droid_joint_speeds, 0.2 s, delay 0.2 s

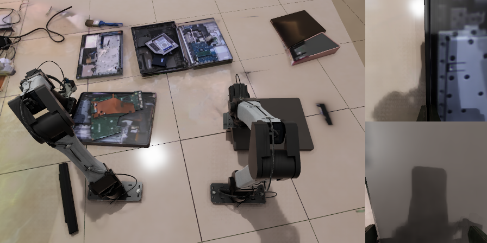R joints 3 85 44 -35 18 4, 281 -270 38, 24 -30 -92, -10 -95 29, 92. L joints 39 115 84 -52 7 44, 325 468 44, 17 -2 -99, -10 -100 0, 5. Camera -146 -41 847, 47 2 -88, 2 -100 -1

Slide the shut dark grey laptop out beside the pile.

[-0.33, 0.00, -0.01, 0.16, -0.08, -0.34, 0.00, 0.00, 0.00, 0.00, 0.00, 0.00, 0.00, 1.00]
